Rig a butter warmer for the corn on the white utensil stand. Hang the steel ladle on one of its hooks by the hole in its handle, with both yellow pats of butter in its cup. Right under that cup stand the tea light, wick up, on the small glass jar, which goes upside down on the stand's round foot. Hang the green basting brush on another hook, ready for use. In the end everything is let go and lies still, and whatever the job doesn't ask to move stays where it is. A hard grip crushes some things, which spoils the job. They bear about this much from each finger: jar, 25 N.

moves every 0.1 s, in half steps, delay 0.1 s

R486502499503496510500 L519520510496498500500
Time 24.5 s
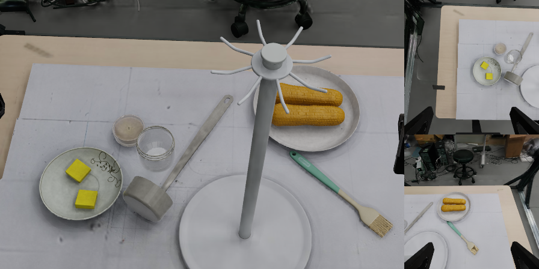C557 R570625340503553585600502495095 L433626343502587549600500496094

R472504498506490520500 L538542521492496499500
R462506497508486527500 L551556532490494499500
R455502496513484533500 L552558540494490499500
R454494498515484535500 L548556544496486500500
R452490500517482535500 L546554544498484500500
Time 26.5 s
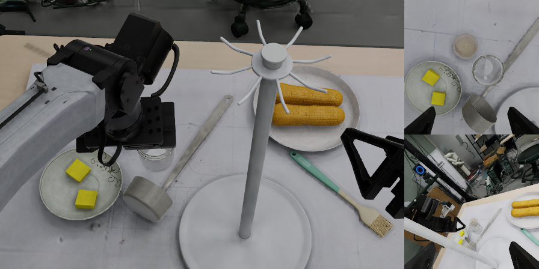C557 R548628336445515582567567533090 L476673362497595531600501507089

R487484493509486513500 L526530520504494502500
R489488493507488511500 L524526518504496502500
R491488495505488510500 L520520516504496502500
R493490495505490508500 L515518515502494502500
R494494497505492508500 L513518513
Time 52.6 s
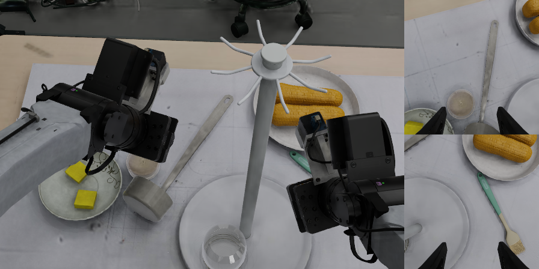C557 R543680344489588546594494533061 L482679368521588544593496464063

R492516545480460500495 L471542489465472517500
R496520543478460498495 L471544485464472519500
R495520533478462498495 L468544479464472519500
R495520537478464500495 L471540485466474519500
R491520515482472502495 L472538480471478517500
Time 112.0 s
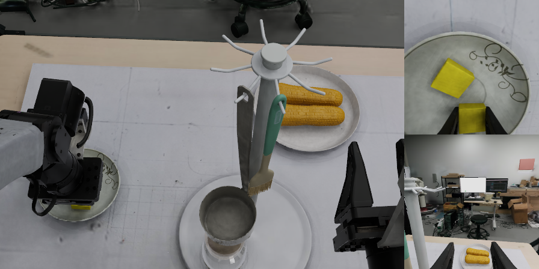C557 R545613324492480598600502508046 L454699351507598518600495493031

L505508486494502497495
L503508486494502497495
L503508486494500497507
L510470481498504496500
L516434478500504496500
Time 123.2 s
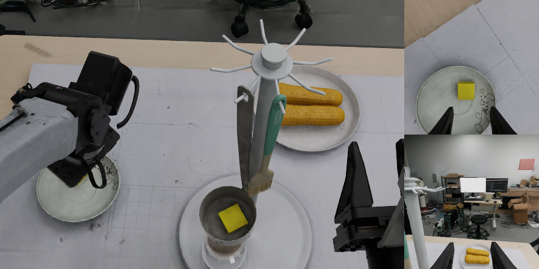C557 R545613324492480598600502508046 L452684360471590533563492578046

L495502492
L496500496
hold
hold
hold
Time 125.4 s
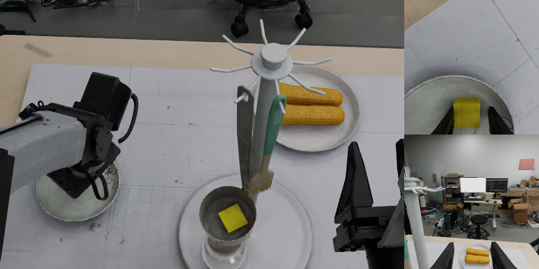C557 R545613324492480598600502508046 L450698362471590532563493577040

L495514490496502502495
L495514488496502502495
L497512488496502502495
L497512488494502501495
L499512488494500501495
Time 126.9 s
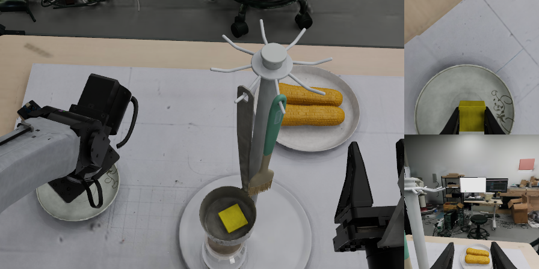C557 R545613324492480598600502508046 L453689356473588538574494567029

L561428466528548502500
L562426474530548501500
L563422480534548501500
L563420482536548501500
L560420479536548501500
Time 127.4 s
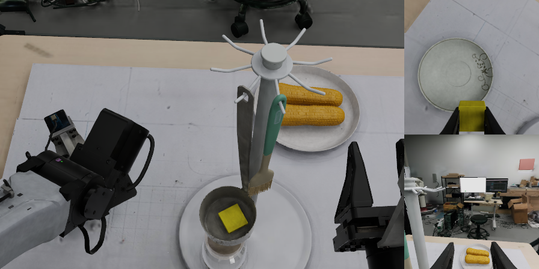C557 R545613324492480598600502508046 L464682346486583554591490540029

L560420479538548499500
L560418479538548499500
L560418477538548499500
L562414476538546499500
L562414474538546497500
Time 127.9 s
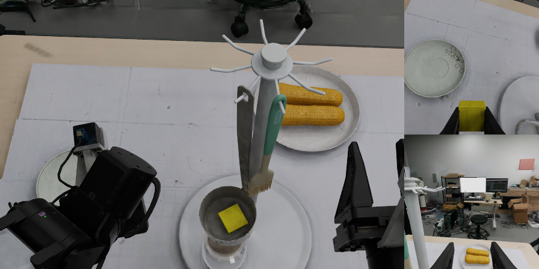C557 R545613324492480598600502508046 L474673338505574567599488506029

L562414472538546497500
L559416469536546495500
L559416467536546495500
L559418465536546495500
L563420464536546493500
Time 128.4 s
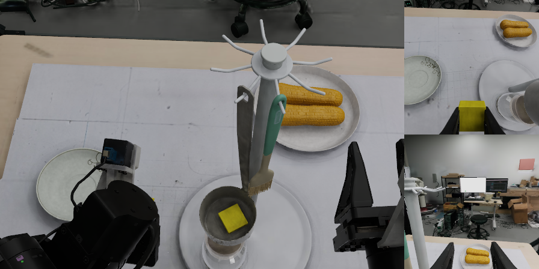C557 R545613324492480598600502508046 L484664330526564572596491474029

L563422464537548493500
L565430466535546491500
L564436470533542489500
L560440475527536488500
L556444479523530486500
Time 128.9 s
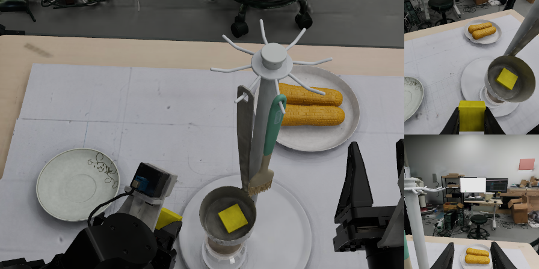C557 R545613324492480598600502508046 L493660323543556571585500448029

L551446483520526482500
L547452486519522482500
L543456488517520482500
L543452488515518483500
L541452488514518481500
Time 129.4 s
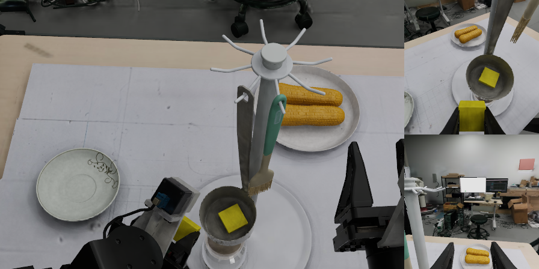C557 R545613324492480598600502508046 L498660321550552569579504439029

L539452486512516481500
L537452487512516481500
L533450489510514481500
L527452492510510481500
L524452494508508481500
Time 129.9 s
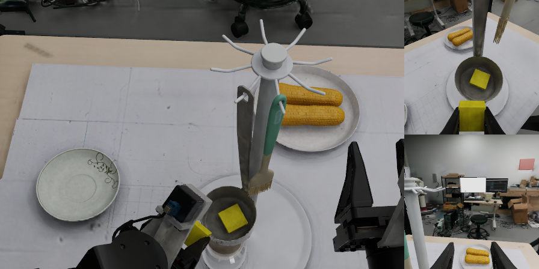C557 R545613324492480598600502508046 L501660320554551567575506434029

L522452494508506481500
L520454494508506481500
L520452494508506481500
L516456497507504483500
L510466499505504488500
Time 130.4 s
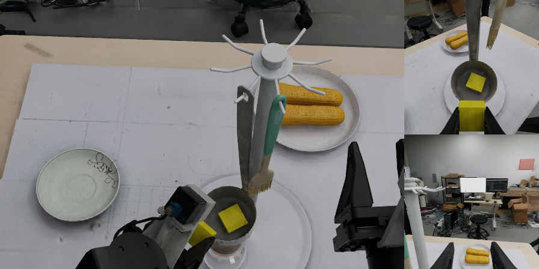C557 R545613324492480598600502508046 L503657319558547567574504433029

L508476499503502492500
L506482499
L502488502
L502490502
L500492502
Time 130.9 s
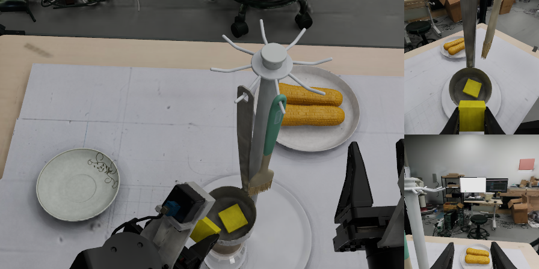C557 R545613324492480598600502508046 L504655319560544567573502432029

L500496500
hold
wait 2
L520494516500502496500
L539488533501504492500
L551488550501504494500
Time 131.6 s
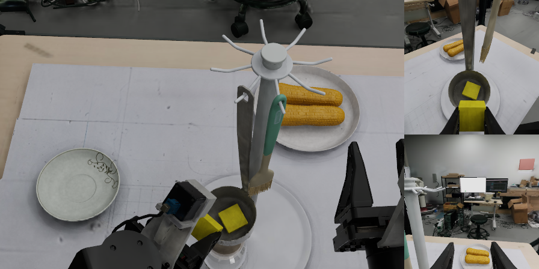C557 R545613324492480598600502508046 L506653320562542566573501431029

L549494560504500496500
L534508543
L520514526504500496500
L509516513502500498500
L503530510
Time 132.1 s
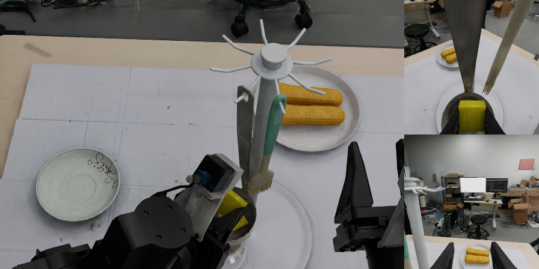C557 R545613324492480598600502508046 L513654328562541567573501432029

L497538506499500506500
L492542505497500508500
L492540503497500508514
L492534503497500506512
L492534503497500506507
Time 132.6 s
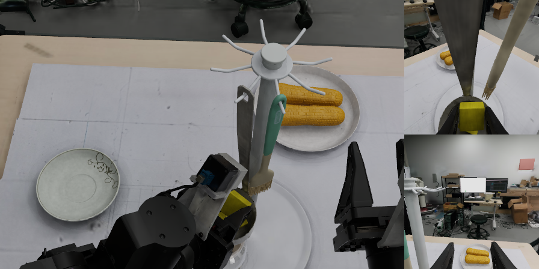C557 R545613324492480598600502508046 L513655328562541567573501432041

L490534503497498506500
L490534501495498507500
L490534501495498509500
L479512488497498506500
L470488475
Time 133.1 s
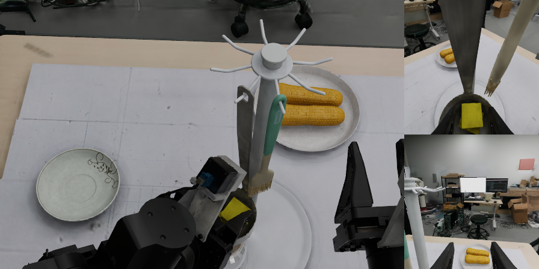C557 R545613324492480598600502508046 L513658328561543567573502432041

L458470458
L452462452
L451474448497498506500
L454486456495496509500
L459490464495496509500
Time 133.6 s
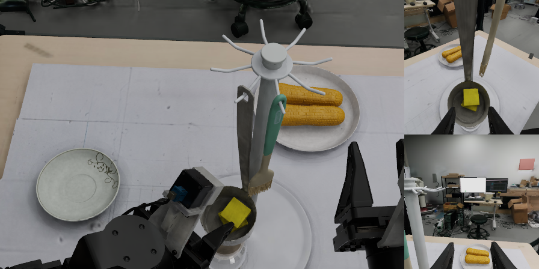C557 R545613324492480598600502508046 L505651320563541566572502430041

L470492479494494505500
L472488482496494502507
L474486484498494502507
L476480482
L479478486
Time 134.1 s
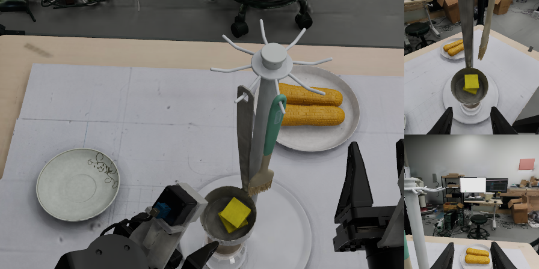C557 R545613324492480598600502508046 L501651315561544566572503431047

L481478488
L481480488
L481480488
L481480490
L483482493
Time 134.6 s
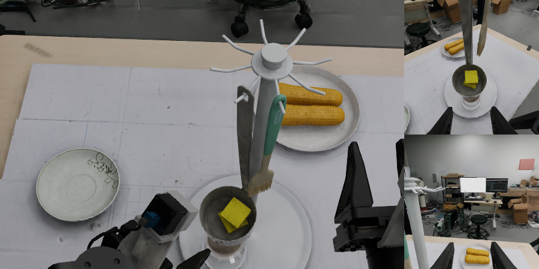C557 R545613324492480598600502508046 L499650313561544566572503431047

L488484497
L492484499
L494482499
L494482499
L494480499
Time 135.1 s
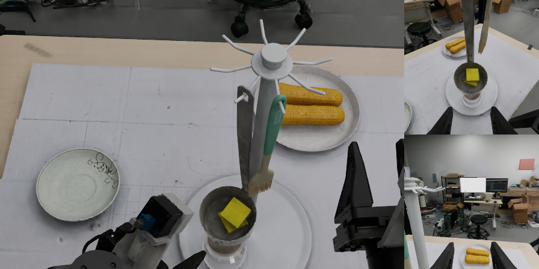C557 R545613324492480598600502508046 L498650313560545566573504431047

L496484500
L496492500
hold
hold
hold
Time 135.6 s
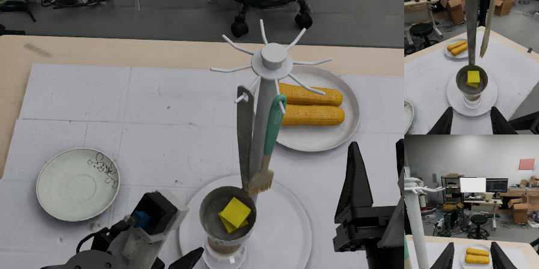C557 R545613324492480598600502508046 L497648313560543567574503433047

hold
hold
hold
hold
hold
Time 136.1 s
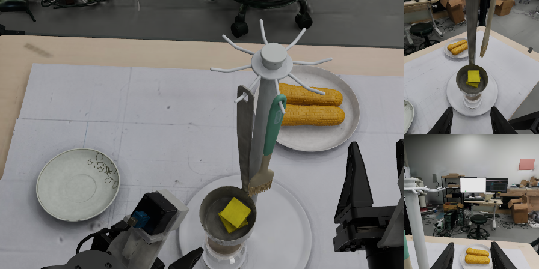C557 R545613324492480598600502508046 L497648313560544567574503433047

hold
hold
hold
hold
hold
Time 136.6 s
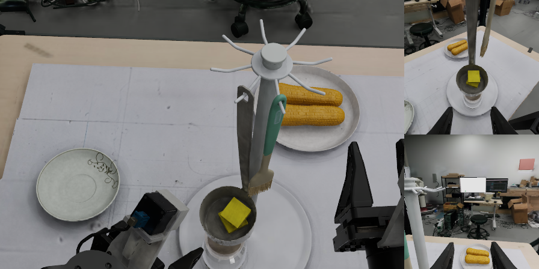C557 R545613324492480598600502508046 L497648313560544567574503433047

hold
hold
hold
hold
hold
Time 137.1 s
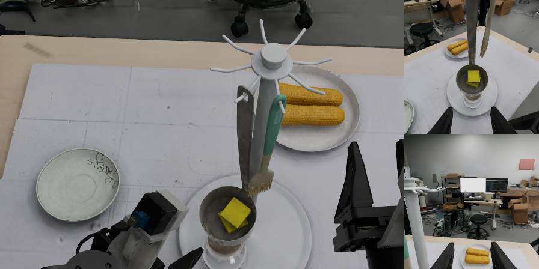C557 R545613324492480598600502508046 L497648313560544567574503433047

done
